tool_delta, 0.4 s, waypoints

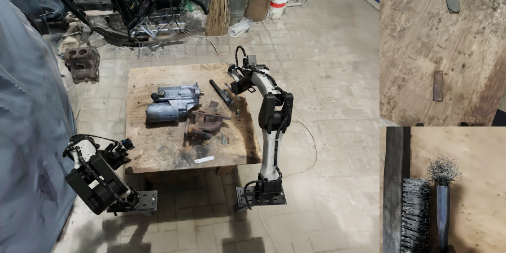R 250 848 696, -25 92 31, 85 6 52, 6. L -270 841 306, 51 81 28, 49 -1 -87, 28. Camera 900, 1 87 49, 100 -1 0

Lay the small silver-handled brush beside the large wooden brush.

R499516537493501503494
